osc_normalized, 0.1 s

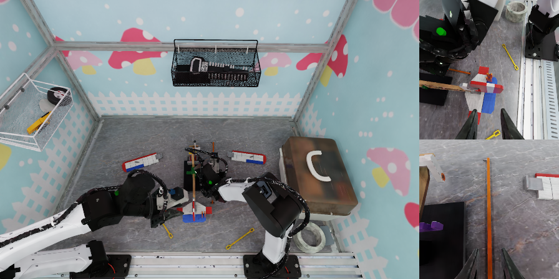R 366 -98 43, 76 -2 -66, -3 -100 -1, 26. L 133 18 206, 17 -75 -64, -98 -22 0, 27. Camera -117 -75 883, 63 -1 -78, 0 -100 1

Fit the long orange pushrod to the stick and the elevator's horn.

[0.014, 0.003, -0.016, 0.000, 0.000, 0.000, 0.48, 0.000, 0.000, 0.000, 0.000, 0.000, 0.000, 0.45]
